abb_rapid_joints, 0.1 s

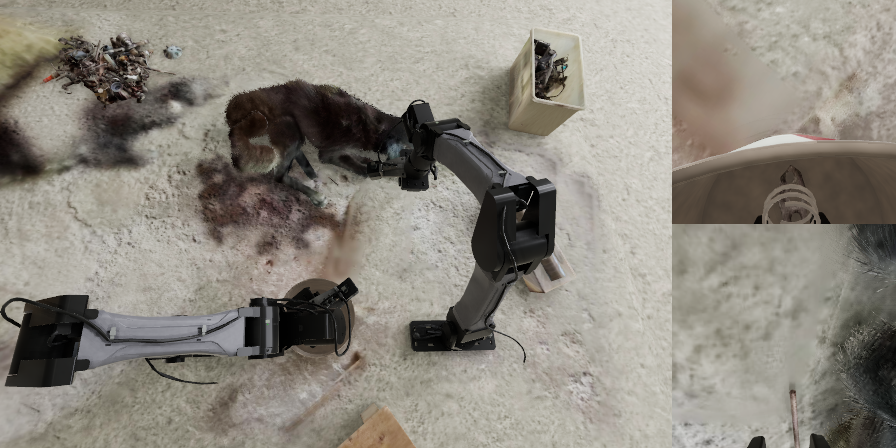R joints 13 113 86 -56 1 -77, 387 -221 60, 11 2 -99, 99 -2 11, 23. L joints -88 80 48 -31 -15 -29, 60 -11 90, 28 -42 -86, -83 -56 1, 21. Camera -8 1 818, 34 -4 -94, -2 -100 4
T_ROB_R: MoveAbsJ [12.6,112.8,85.5,-55.5,0.8,-76.5], vmax, fine, tool0;
T_ROB_R: g_MoveTo 23.0;
T_ROB_L: MoveAbsJ [-87.9,80.4,48.2,-30.6,-14.6,-28.8], vmax, fine, tool0;
T_ROB_L: g_MoveTo 21.1;

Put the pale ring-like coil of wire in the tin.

T_ROB_R: MoveAbsJ [12.1,113.2,86.2,-56.4,1.8,-77.2], vmax, fine, tool0;
T_ROB_R: g_MoveTo 21.7;
T_ROB_L: MoveAbsJ [-88.3,81.8,47.1,-27.4,-15.0,-27.3], vmax, fine, tool0;
T_ROB_L: g_MoveTo 17.1;
